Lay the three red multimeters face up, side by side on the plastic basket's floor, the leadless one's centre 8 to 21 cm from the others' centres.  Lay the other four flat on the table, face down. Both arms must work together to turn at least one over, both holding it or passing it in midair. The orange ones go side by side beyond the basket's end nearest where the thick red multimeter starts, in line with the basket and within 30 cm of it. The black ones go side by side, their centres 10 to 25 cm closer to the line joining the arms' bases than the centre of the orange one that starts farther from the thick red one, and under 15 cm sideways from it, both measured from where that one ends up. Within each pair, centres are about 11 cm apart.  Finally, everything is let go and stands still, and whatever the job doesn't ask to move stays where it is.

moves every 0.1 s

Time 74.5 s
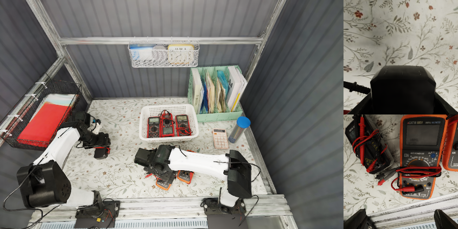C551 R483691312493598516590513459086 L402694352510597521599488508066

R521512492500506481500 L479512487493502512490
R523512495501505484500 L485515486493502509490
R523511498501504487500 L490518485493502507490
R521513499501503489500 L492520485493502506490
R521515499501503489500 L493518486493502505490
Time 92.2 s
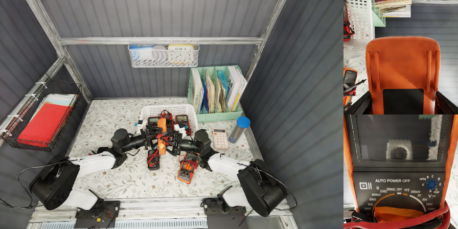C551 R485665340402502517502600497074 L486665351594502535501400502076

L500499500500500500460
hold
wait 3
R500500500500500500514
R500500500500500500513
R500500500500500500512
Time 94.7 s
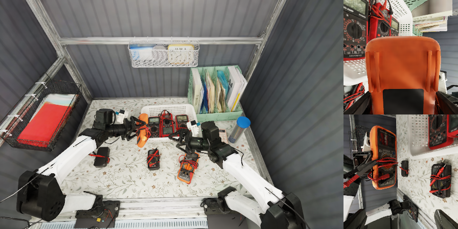C551 R500665340414540531541591497087 L458668363578549539549413509076

R524554478479506467500 L466520513495502528490
R525553478480507467500 L465520513495502529490
R526554477479507466500 L464520513495502529490
R527555476479507465500 L463519513495502529490
R529552476480508465500 L463519514494502528490
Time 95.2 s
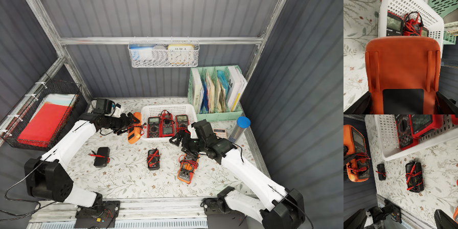C551 R504672338433566533566574486087 L446672370556574537576436513076

R531551476481508465500 L462519514494502528490
R534549475481508465500 L463520515494502528490
R535547475481509465500 L463521516494502529490
R537545474481510465500 L463524517494502529490
R537544474482510465500 L463525519494502529490
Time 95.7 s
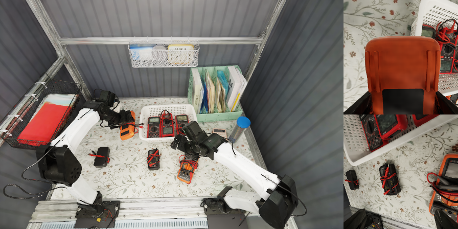C551 R508680337459586531584549476087 L434678378528590533593466514076

R539543474483510464500 L467530520494503528490
R541541473483510464500 L471533522494504528490
R541539473484510465500 L479535521496505523490
R541535474485509468500 L487533518497505519490
R540531475486508470500 L493528515498505514490
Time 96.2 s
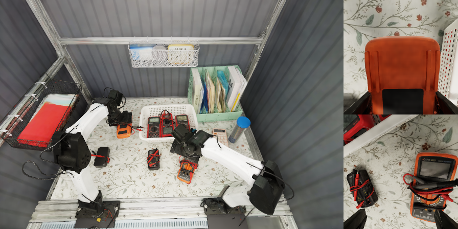C551 R512689335487596526592522467087 L427690385504596527599493510076

R537525476488507476500 L495517513500504510490
R533524477489506480500 L495514512501502507490
R530524477490505483500 L494513510501501505490
R529527477489504484500 L495515508501501505490
R529530476488503485500 L496518506499501505490
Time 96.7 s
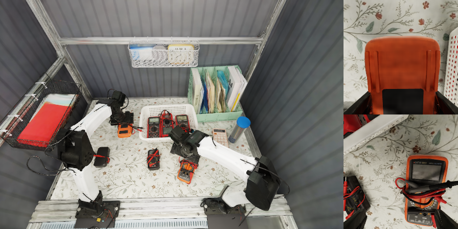C551 R514692335495596526592515464087 L427693389501596529600497508076

R529531476488503485500 L495521503498501505490
R528530476488503485500 L495524500497501505490
R528529477489503486500 L495524499496501504490
R528529477489503486500 L495523499496501504490
R528526477489503486500 L496520500497501504490
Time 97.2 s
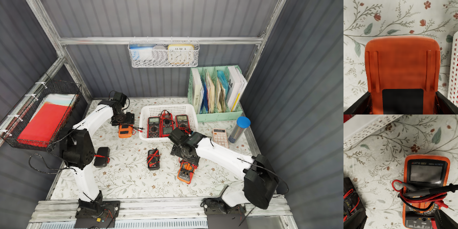C551 R514696335496597526592513464087 L427696390500596530600498507076

R528523477489503486500 L496517499497500504490
R528521477489503486500 L495515498497500504490
R529521476489503486500 L495514497497500504490
R529521476489503486500 L495514497496500504490
R529521475488503486500 L495514496496500504490
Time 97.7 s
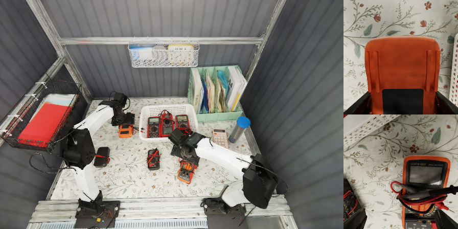C551 R515698335498597525592511463087 L427698391499595530600499507076

R526517477489502487500 L496513496496500503490
R521510481491502490500 L497508496497500502490
R516505485494501493500 L498503498
R512502489495500495500 L499500499
R509501491496500496500 L499500499
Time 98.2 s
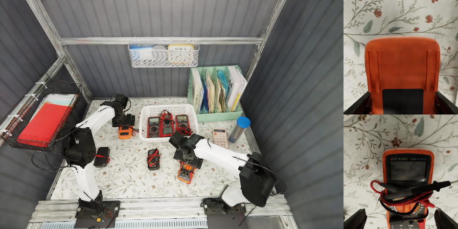C551 R520701331507598518592501460087 L426700390497596527600502507076

R505500495498500498500
R502499498
hold
hold
hold
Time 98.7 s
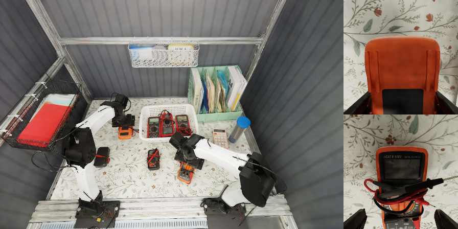C551 R521701330509598516592498460087 L426700390496596527600502506076

hold
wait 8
R500507501 L501512501
R501514501 L500524501
R502514501 L500524500
R501517502 L500528499
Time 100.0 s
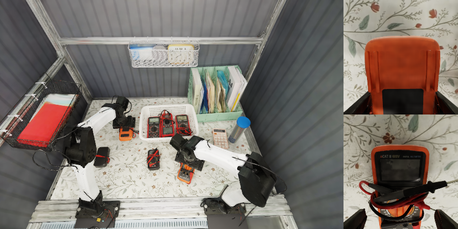C551 R522704329508598516592499460087 L426705389496597526600502506076

R499518504 L501526501
R499516503 L501518503
R500518503 L501515502
R501519503 L501512501
R502521503 L501511501
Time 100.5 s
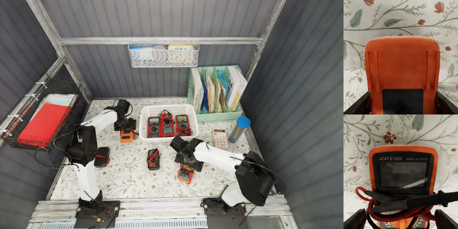C551 R522709330507598518592501460087 L426711390496596526600502506076

R502516502 L500510500
R501514503 L500509499
R501513502 L500509498
R502515501 L500509498
R503516500 L500509498
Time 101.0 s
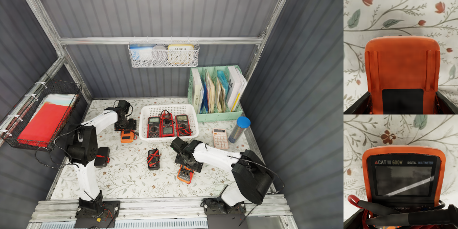C551 R521712330507598518592501460087 L426712390496596527600502506076

R503516500 L500509498
R503513500 L500509498
R502510501 L501508497
R502508501 L501507497
R502507500 L500507497
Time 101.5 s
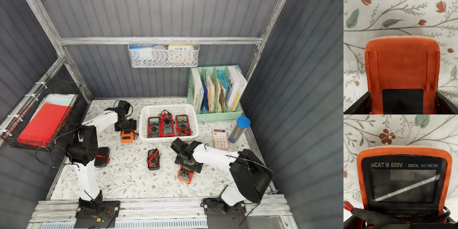C551 R522714330506598518592501460087 L426713390496596527600502506076

R503507499 L500506497
R503507499498499498500 L500505498
R503506499 L501502499
R502504499
hold
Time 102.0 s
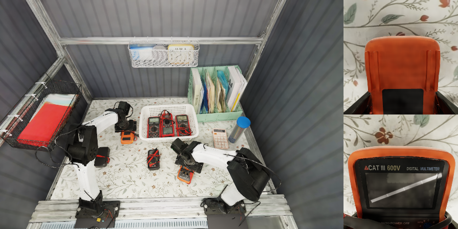C551 R522716330508598517592499461087 L426714389496596526600502506076

hold
hold
hold
R500500500500500500460 L500500501501500500514
R500500500500500500460 L500500501501500500511
R499500500500500500460 L500500501501500500510
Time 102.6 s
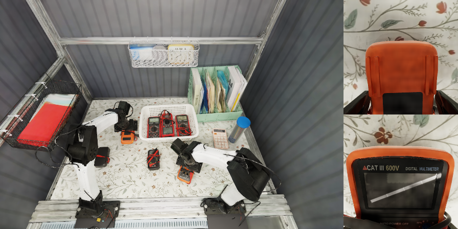C551 R522716330508598517592499461076 L427714391497596529600501507085

R499500500500500500460 L499501496
R499500500500500500460 L498503492497500500500
L498502492497500501500
L499501493
L500499495
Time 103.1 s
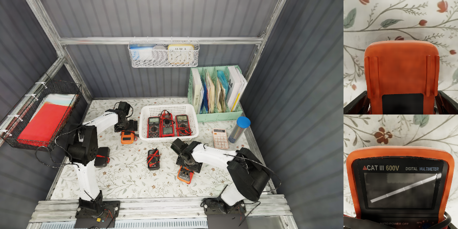C551 R522716330508598517592499461076 L427714390497596529600501507085

R499492499 L499489497
R499484499 L498480498
R495473500500499506490 L496466498500500496500
R492463502501498512490 L493454499503501491500
R485457506503496520490 L489454496505502484500
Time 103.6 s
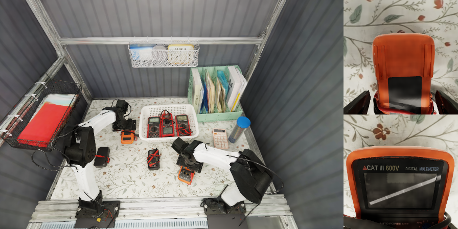C551 R523713329505599515592501462076 L425707388500596526600498506085

R480454510505495524490 L484460491505502478500
R477456510505493526490 L485471487504503474500
R475458510504492527490 L491480482502505472500
R473458510505491529490 L502482481502507471500
R471456511506491530490 L509479482504507470500
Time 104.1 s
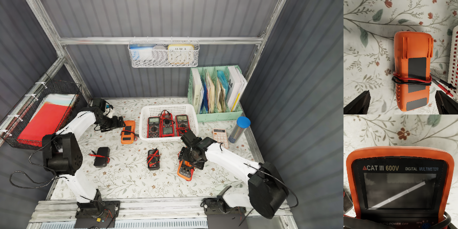C551 R520703331480597515590524464076 L415697383527591531595469507085

R468454512508490532490 L519475481505507470500
R467453513508490532490 L525472481505506469500
R466452513509489533490 L534471481504505469500
R466450513510489534490 L538471480504504468500
R465448512511489535490 L541470480503502468500
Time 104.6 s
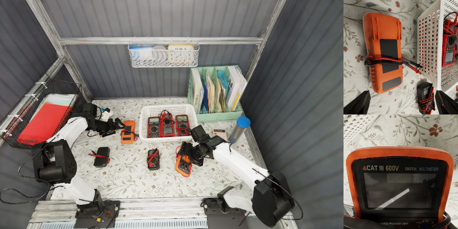C551 R515695333453587514582548469076 L423690373557576531580440503085

R465446511511489535490 L542469483503500469500
R466445510511488535490 L543467486504500470500
R466445509511488536490 L543467488504499471500
R466444508513488536490 L545468488504500471500
R465442507514488537490 L544468488503500472500
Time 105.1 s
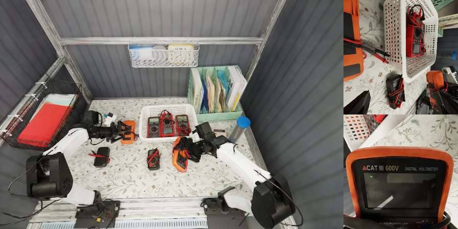C551 R508687336430570513565571474076 L437683364577555534557418505085

R465439508514489537490 L542467490503500473500
R465435509515490538490 L541466491504500473500
R466436511516492536490 L538466492504500475500
R467438511516492535490 L536466493504500476500
R469441512517493532490 L534465495505501478500
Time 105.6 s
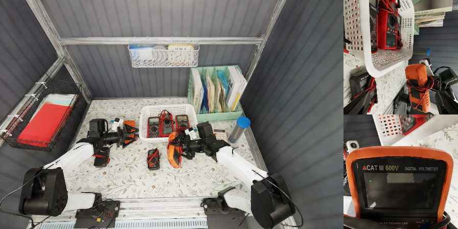C551 R500680340413546516542588477076 L452678357588534535533406507085

R470443513517493530490 L533465494505501479500
R471446513517493528490 L532465493505500479500
R472447512518493527490 L532465492505500479500
R475448511519494525490 L531466492506499480500
R477448509519494523490 L527466494506498482500
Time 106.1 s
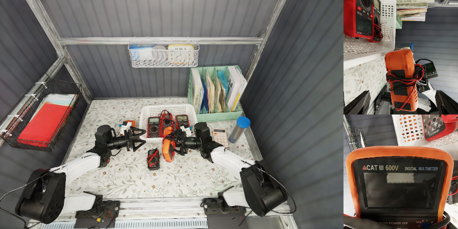C551 R492678347406528519524595479076 L465672351593515533513401507085

R480448506519494522490 L523468496506497484500
R485449502519494518490 L513474501505497488500
R488452500518494517490 L511481501504497492500
R489454499518494515490 L510487500503498495500
R488457499517494514490 L512492497503499496500
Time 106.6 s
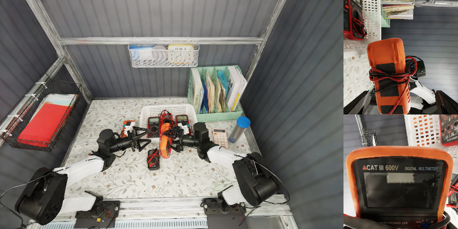C551 R489675350404518521514597482076 L471667349594505534503400504085

R489459497516494513490 L511494497502499497500
R490459497516495513490 L509494498503499497500
R491459497517495513490 L508493498503499497500
R491459498517495513490 L508493497503499497500
R492460498517496512490 L509494497502499497500
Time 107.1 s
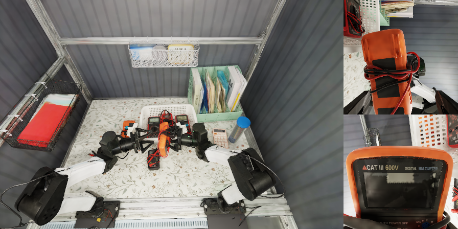C551 R487675351403514521510598483076 L474667348594504534503400504085

R493460496516496511490 L506493499502499497500
R494460495516496510490 L503492500503499497500
R495461495516496510490 L501492501503499498500
R496462495516496509490 L501493501503500498500
R496463495515496509490 L502493500503500498500
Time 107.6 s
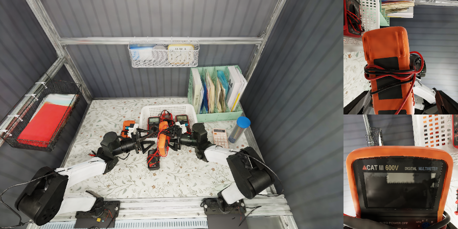C551 R486673352403511521508599485076 L475667347594504535502400505085

R496465495514496508490 L502493500503500498500
R497468496513497508490 L502493500503500498500
R498471498512498507490 L501494500
R499475500510499506490 L500496500
R500480501508500504490 L500498501
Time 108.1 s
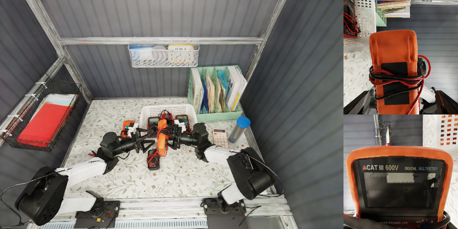C551 R485667350402504518503600494076 L476665347594501535501400502085

R500487502505500502490 L500500500
R500493503
R500499503
R501503502
R501504502
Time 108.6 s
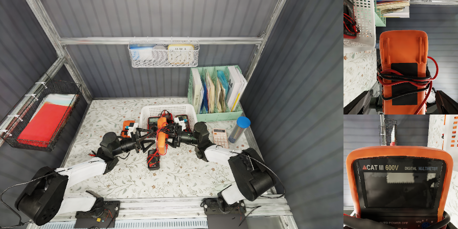C551 R485664350401501517501600498076 L476665347594501535500400502085

R501504502
R501503502
R501503502
R500503501
R500503501
R500503501
R500503501
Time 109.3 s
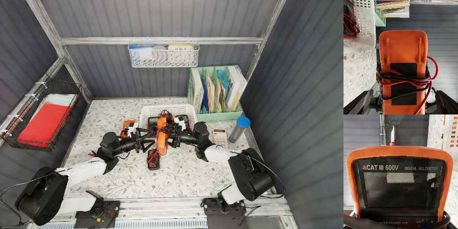C551 R485664350401501517501600498076 L476665347594501535500400502085

R500502500
hold
hold
hold
L506500498
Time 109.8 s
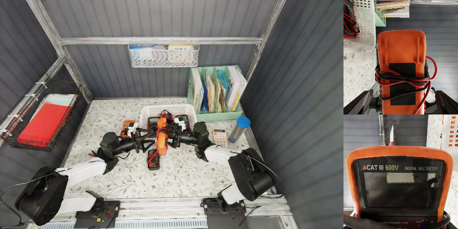C551 R485665350402502517502600497076 L476665347594501535500400502085

L511500495
L517500492
L517499492
L513499495
L510499497
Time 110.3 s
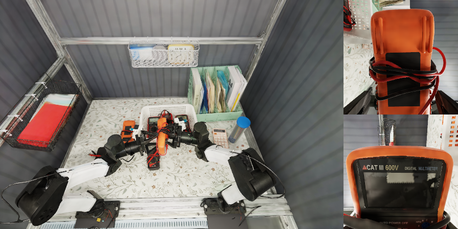C551 R485665350402502517502600497076 L482665343594501533501400502085

L508499499
L508499498
L507499498
L507499498
L507499498
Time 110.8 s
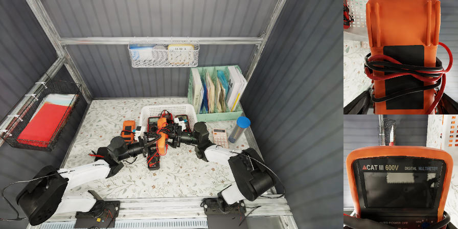C551 R485665350402502517502600497076 L485665341594501534501400502085

L505499499
L503499501
L501499502
hold
hold
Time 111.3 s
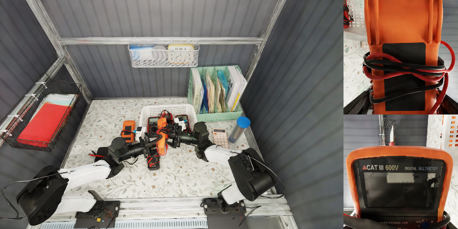C551 R485665350402502517502600497076 L486665341594502535501400502085

L501499501500500499460
L501499501500500499460
L501500500500500500460
L500500500500500500460
L500500500500500500460
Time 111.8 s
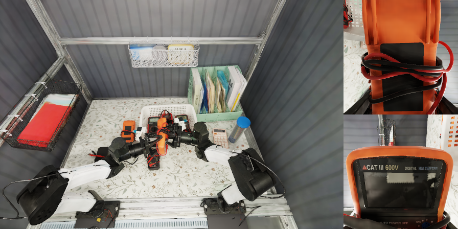C551 R485665350402502517502600497076 L486665341594501535500400502074

hold
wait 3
R500499500500500501514
R500499500500500501511
R500499500500500501510
L500498500
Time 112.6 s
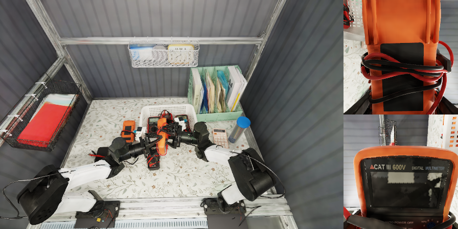C551 R485664350402501518501600497087 L486665341594502535501400502074

R500502500 L500498500
L500498500
R512502498 L489498499
R525502495501500499500 L478498499
R523506492501500494500 L467501502500500504490
R518510492501501490500 L458504508500498509490
R505516490500501485500 L458509512500497514490
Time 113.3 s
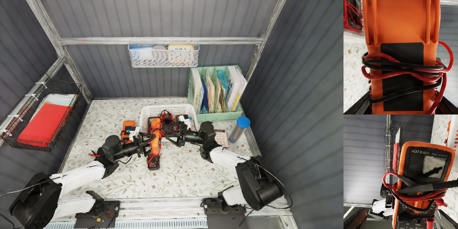C551 R491659349402499519501600508087 L476669344592509538507401509074

R497534490494500479500 L465503508505501516490
R494547491490501474500 L471492505509505516490
R492553489488502471500 L473482508512507515490
R493555487488503469500 L472477510515507515490
R494557485489504467500 L471479510515507516490
